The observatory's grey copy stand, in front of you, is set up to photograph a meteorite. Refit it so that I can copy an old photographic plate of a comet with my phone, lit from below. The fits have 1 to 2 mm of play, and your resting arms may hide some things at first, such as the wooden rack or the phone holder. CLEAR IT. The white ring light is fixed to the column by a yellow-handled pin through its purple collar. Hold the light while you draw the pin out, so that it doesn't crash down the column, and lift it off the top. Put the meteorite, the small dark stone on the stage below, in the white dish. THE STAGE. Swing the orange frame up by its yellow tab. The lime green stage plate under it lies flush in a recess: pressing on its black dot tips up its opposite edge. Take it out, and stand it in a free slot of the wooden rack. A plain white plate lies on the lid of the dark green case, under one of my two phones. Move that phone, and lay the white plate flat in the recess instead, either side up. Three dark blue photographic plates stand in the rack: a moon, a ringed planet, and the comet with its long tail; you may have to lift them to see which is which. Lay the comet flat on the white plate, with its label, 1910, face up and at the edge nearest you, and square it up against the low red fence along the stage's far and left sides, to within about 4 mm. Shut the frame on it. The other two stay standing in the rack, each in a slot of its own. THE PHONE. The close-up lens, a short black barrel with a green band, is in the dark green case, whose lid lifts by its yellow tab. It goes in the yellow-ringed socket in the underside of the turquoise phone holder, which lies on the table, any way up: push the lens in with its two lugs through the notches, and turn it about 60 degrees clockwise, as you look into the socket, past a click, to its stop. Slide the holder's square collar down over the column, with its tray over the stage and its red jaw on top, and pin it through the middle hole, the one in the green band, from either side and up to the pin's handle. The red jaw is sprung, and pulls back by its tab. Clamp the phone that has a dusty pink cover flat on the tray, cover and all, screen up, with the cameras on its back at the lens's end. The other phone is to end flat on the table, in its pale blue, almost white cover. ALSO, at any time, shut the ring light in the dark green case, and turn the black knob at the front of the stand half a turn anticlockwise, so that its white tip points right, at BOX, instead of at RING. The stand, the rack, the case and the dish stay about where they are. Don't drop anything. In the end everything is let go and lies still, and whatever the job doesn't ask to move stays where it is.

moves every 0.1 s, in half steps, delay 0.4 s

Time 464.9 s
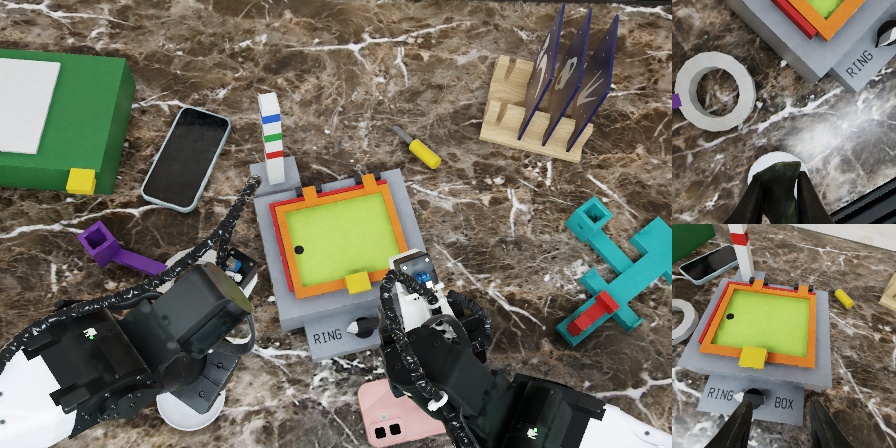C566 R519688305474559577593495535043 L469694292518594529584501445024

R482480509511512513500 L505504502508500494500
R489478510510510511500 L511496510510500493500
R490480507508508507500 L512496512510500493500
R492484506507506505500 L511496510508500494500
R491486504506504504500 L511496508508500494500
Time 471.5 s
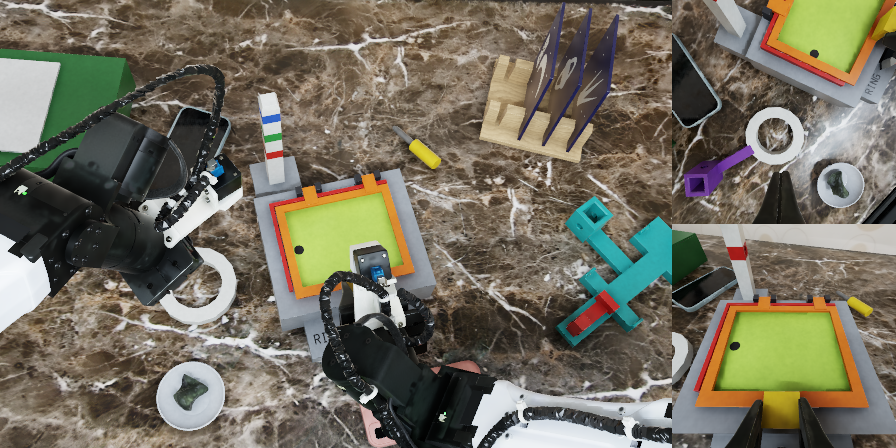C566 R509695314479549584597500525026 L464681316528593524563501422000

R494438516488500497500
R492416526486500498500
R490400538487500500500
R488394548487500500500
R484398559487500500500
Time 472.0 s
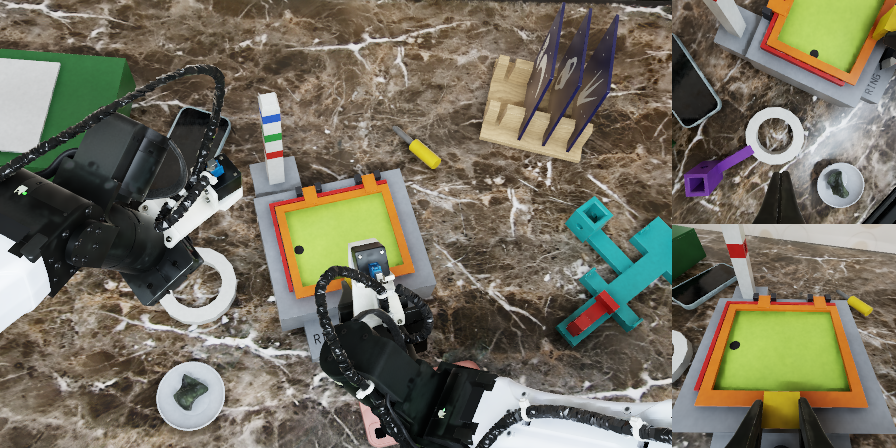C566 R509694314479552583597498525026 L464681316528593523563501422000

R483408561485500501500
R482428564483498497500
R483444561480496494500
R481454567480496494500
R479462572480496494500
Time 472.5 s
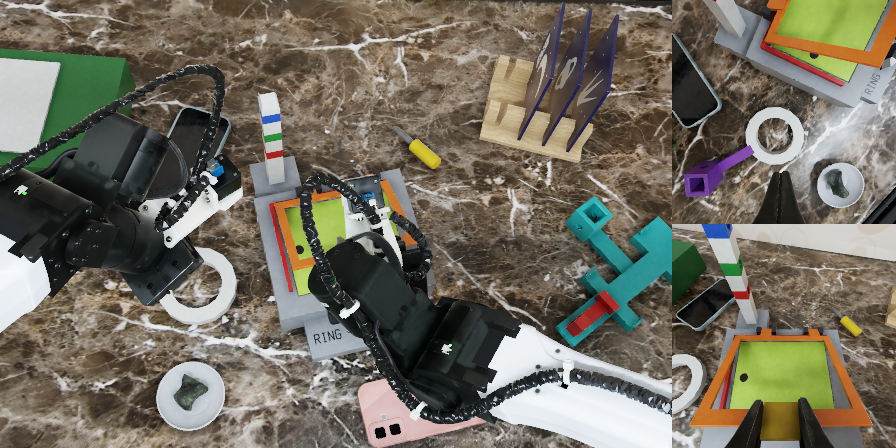C566 R507678323481561577597500524026 L464681316528593523563501422000

R478474575479496493500
R478482575479494493500
R478494575479494493500
R477504573477492493500
R481512562479494493500
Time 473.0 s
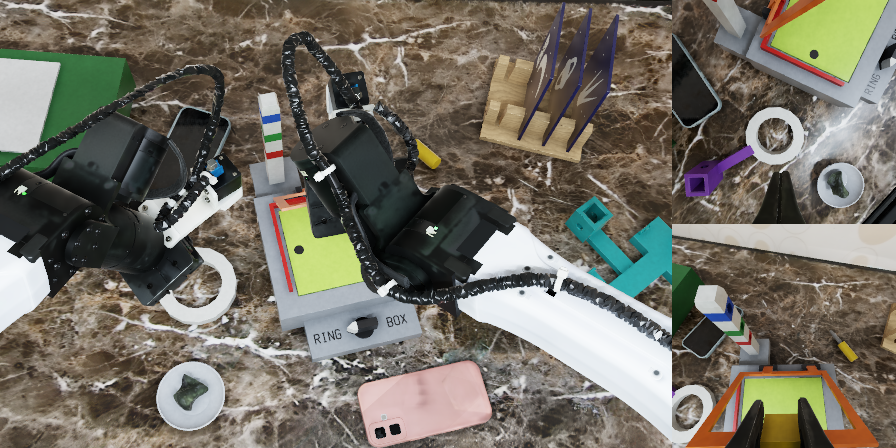C566 R503666338483569571597501522026 L464681316528593524563501422000

R484516550481494493500
R489518532484494494500
R490516525484494494500
R493514512488494497500
R495510504492494497500
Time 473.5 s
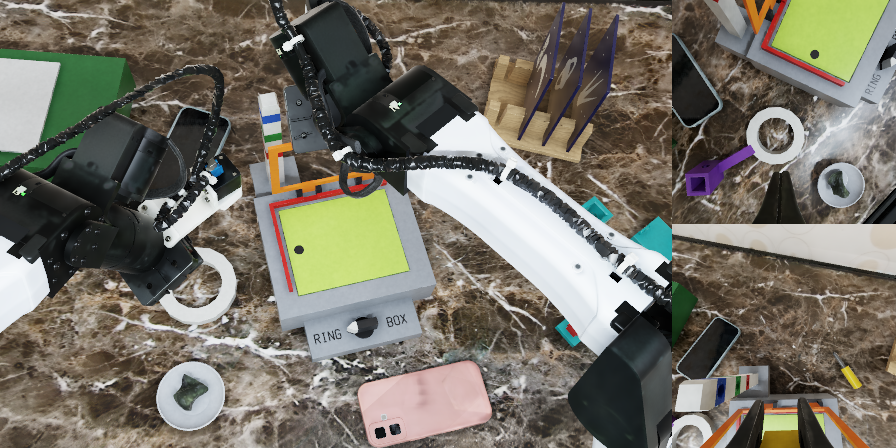C566 R499665356485576563598500522026 L463681316528593524563501422000

R497508495495496498500
R499506494495496498500
R499506494495496498519
R499506494495496498519
R498504496497498499511
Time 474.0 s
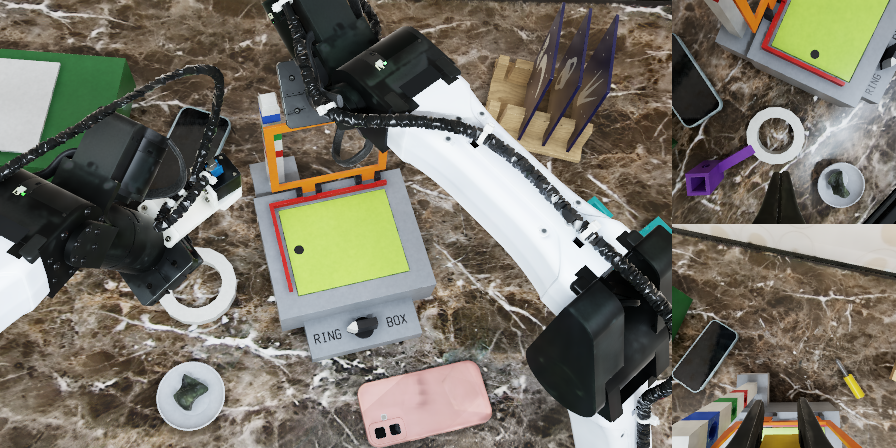C566 R497666361486580559597500523026 L463681316528593524563501422000

R496498502
R495492504
R496490506
R498492505
R497496504
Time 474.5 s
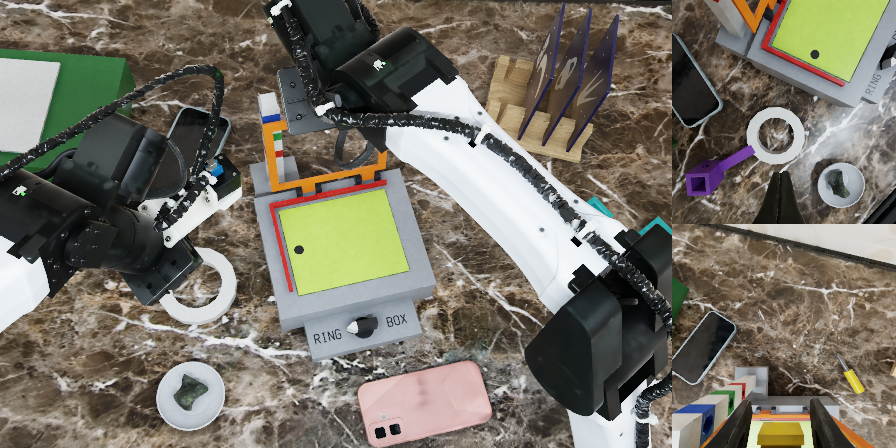C566 R498668360487582555597499525044 L463681316528593524563501422000

hold
hold
R501490497
R503482492
R505470487
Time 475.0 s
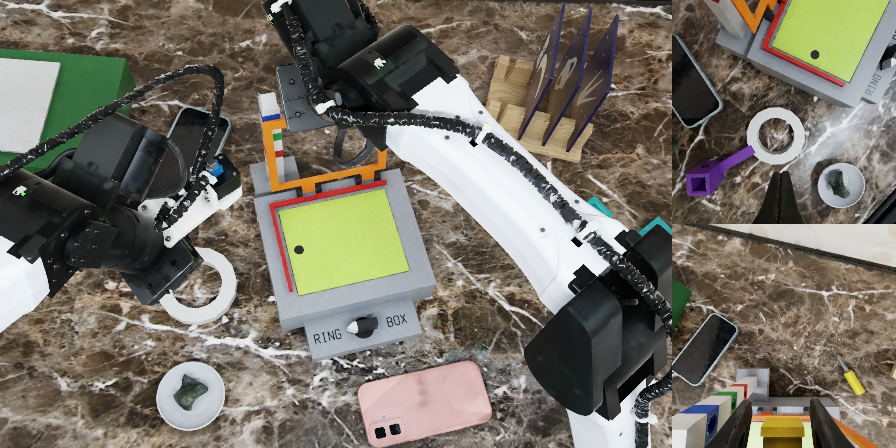C566 R497667360486582556597500525044 L463681316528593524563501422000

R510460480
R512450474
R512442470
R513436463
R512430456501504502500
R518444436494522510500
R525454419487542515500
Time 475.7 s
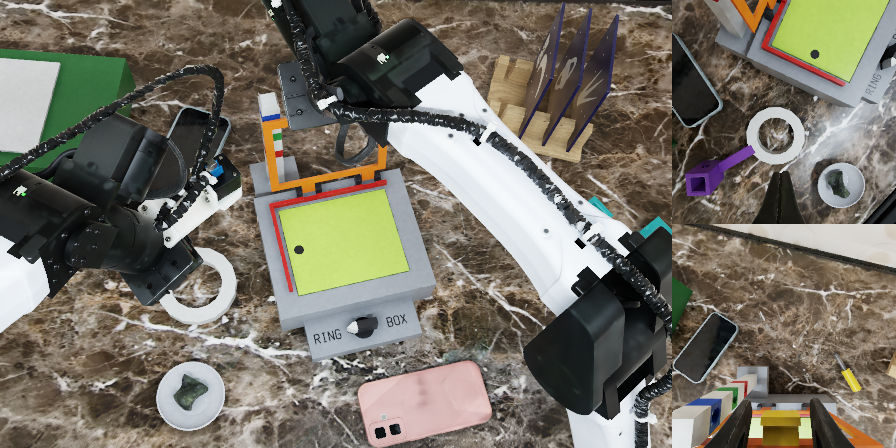C566 R498665359486582555597499525044 L463681316528593524563501422000

R532478405483558519495
R538498399478566519495
R542518398476570518495
R543528401476572518495
R544534403476574520495
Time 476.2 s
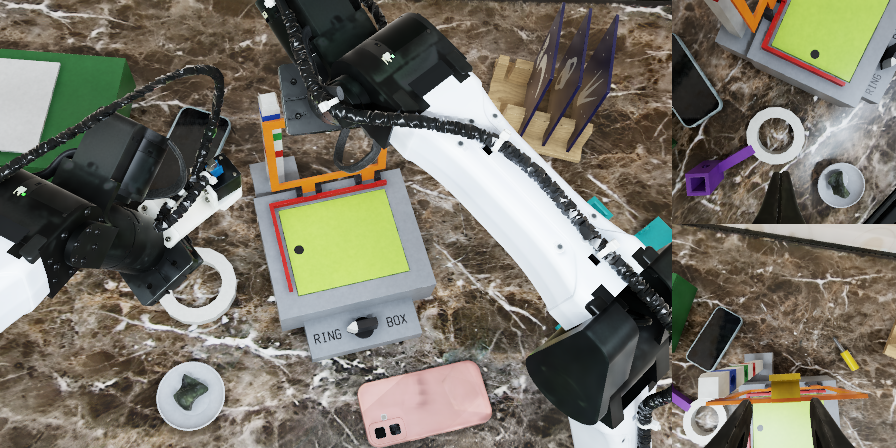C566 R499660352489584552599504516043 L463681316528593524563501422000

R542536402476574520495
R538538404479574521495
R533540402478574524495
R530548401478574524495
R525552404479574526500
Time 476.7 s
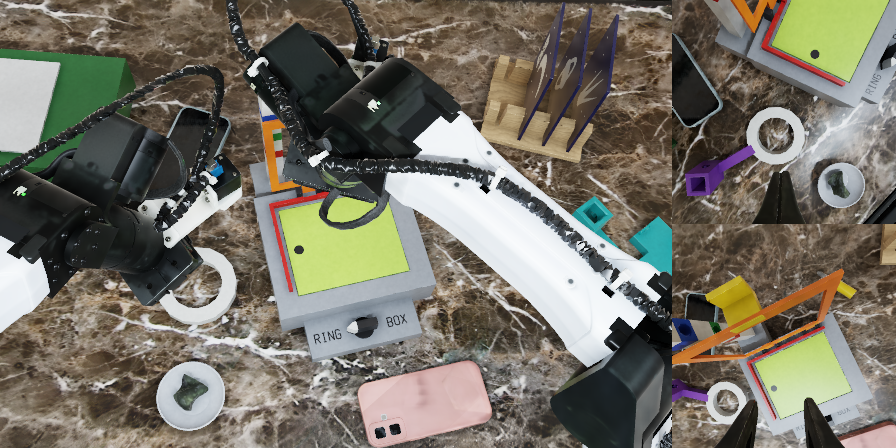C566 R504668335499592540596512475034 L463681316528593524563501422000

R522558407479572526500
R519562411479570526500
R515558422482562522500
R511552430485556520500
R506540444489544519500
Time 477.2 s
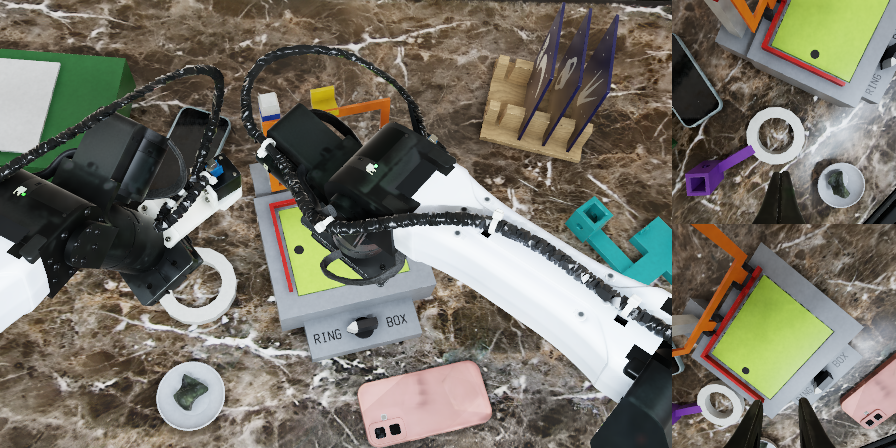C566 R510681318504597525576513436027 L463681316528593524563501422000

R506530453492536515500
R502512468494524512500
R503498479497516508500
R505490482500508504500
R511490481
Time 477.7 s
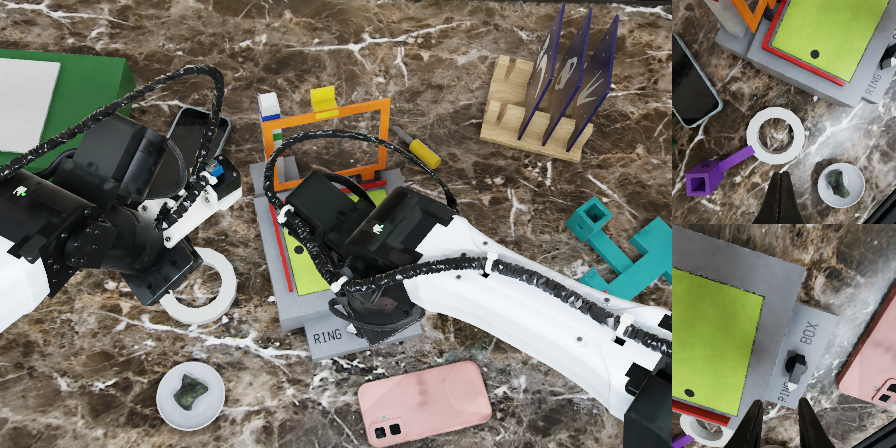C566 R512695306501599513549511413027 L463681316528593524563501422000

R515490480
R516492477
R513492481
R511496486
R510502493
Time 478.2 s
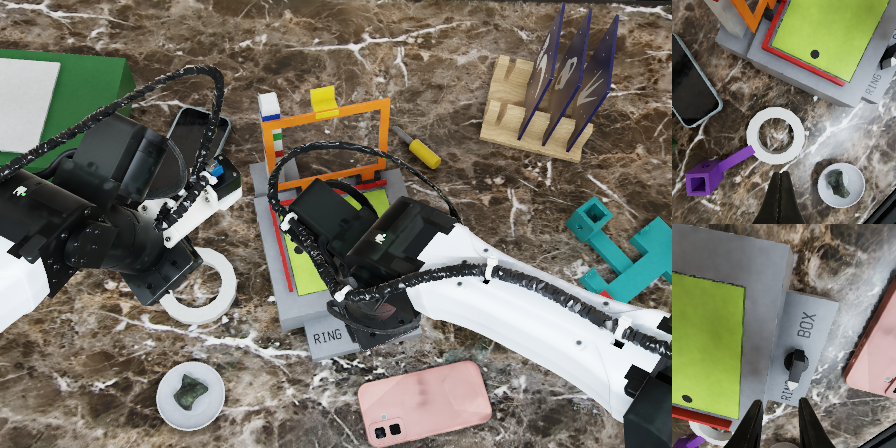C566 R511696305497599512541512410027 L463681316528593524563501422000

R509504496
R505502497
hold
hold
hold
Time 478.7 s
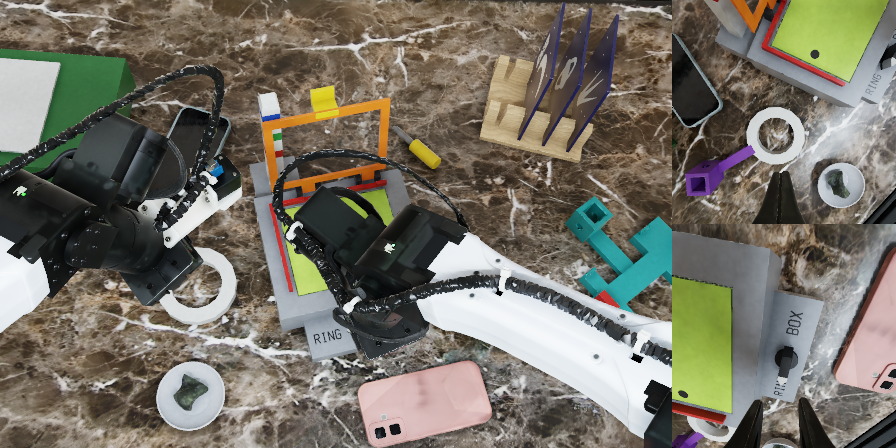C566 R512695303497599512541512409027 L463681316528593524563501422000

hold
R500518504
R499534507500498500500
R496550511
R491558518
R489556519
R488550517
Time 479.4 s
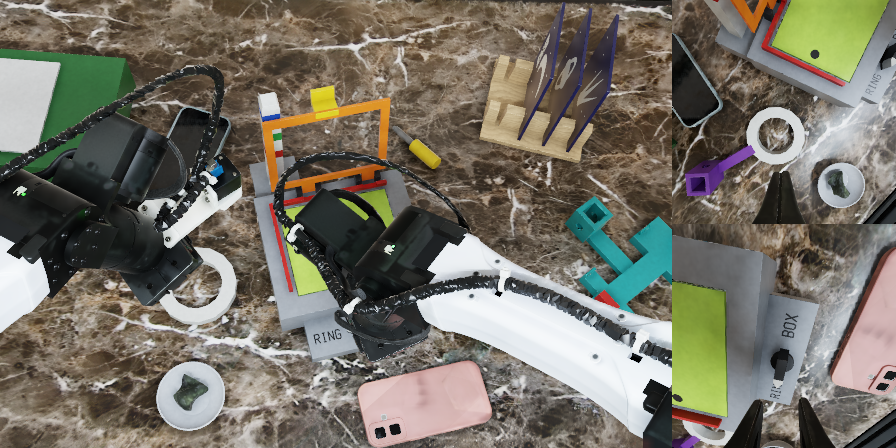C566 R513696302498599511541511409027 L463681316528593524563501422000

R490534516
R492522515
R494518512
R498518510
R501518506497498499495
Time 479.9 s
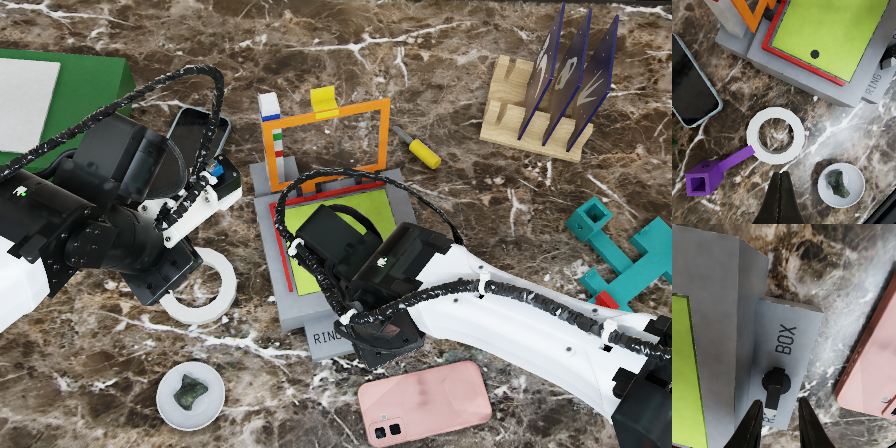C566 R513704302498599511541511410027 L463681316528593524563501422000

R501516506497498499495
R499508503499498498494
R498504501500498500494
R498500501500500500494
R500498500500500500494
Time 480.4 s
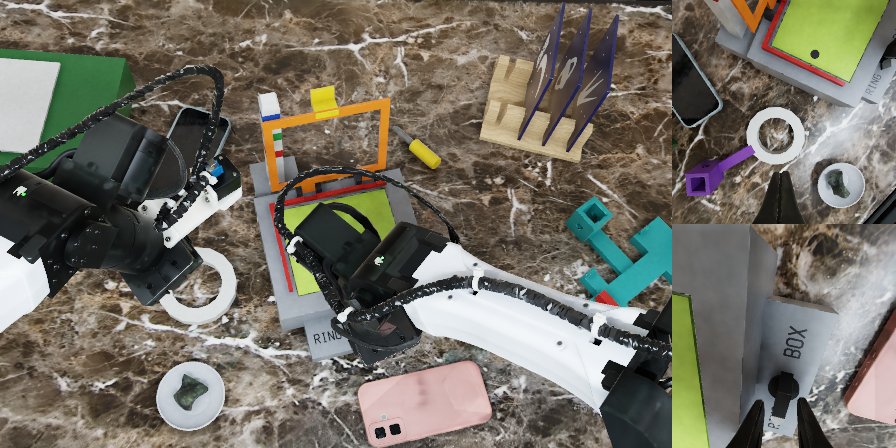C566 R512705304497599512541512410024 L463681316528593524563501422000

R499498498500500500494
R499498498500500500495
R500498500500500500495
R501498502500500500495
R501498502500500500495
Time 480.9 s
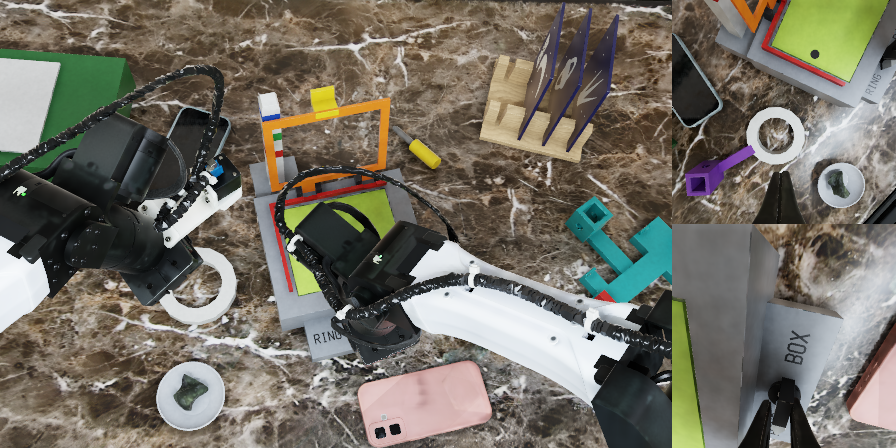C566 R512706304498599511542511410014 L463681316528593524563501422000

R500498500500500500495
R500498500500500500507
hold
hold
hold
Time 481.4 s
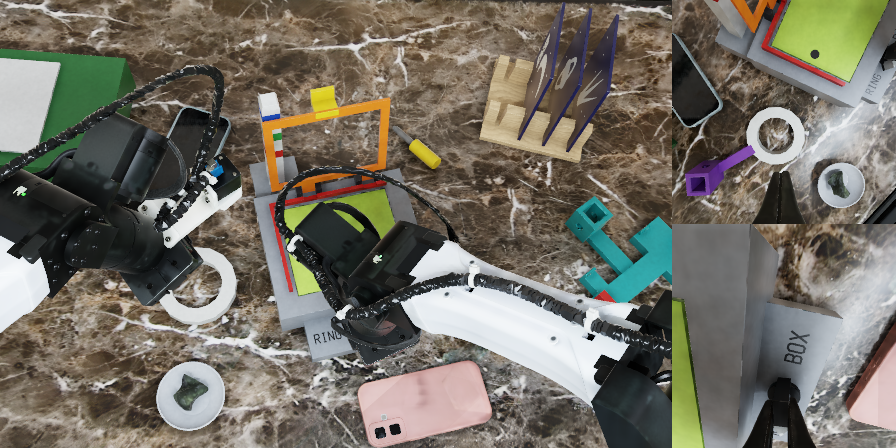C566 R512706304498599511542511410011 L463681316528593524563501422000

R500498500501474497500
R498498501502450495500
R498498501504418489500
R499498503505398487500
R499498503506382484500
R500498504507372483500
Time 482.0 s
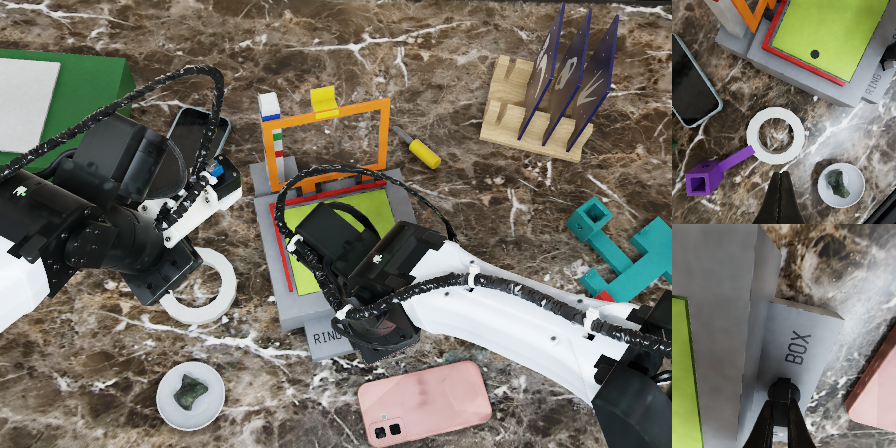C566 R512706304497599511547511412011 L463681316528593524563501422000

R498498505507366483500
R497498504507364483500
R497498504509364482500
R497500504509362482500
R497500504509362482500
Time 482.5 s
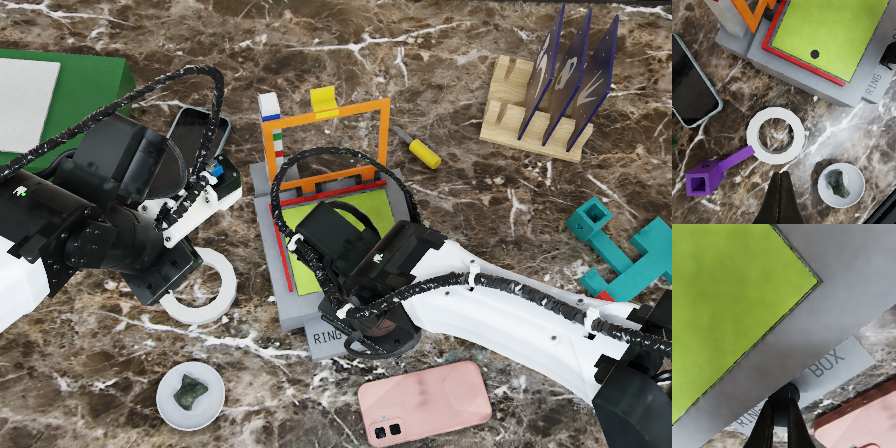C566 R512706304497599511590508456011 L463681316528593524563501422000

R497500504510360484500
R496500502510360484500
R498500501510360484500
R500500500510364484500
R500500500510366484500
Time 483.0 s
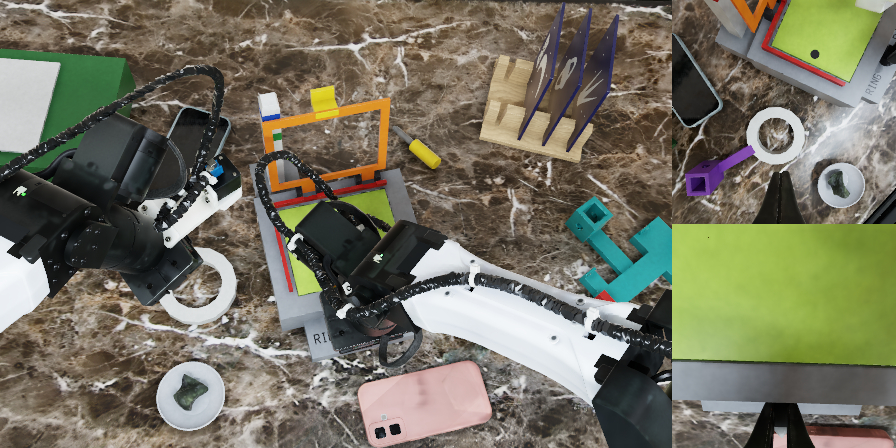C566 R512706304497599511594499535010 L463681316528593524563501422000

R500500500508376485500
R500500500509384487500
R500500500508398489500
R500500500506410490500
R500500500507428492500
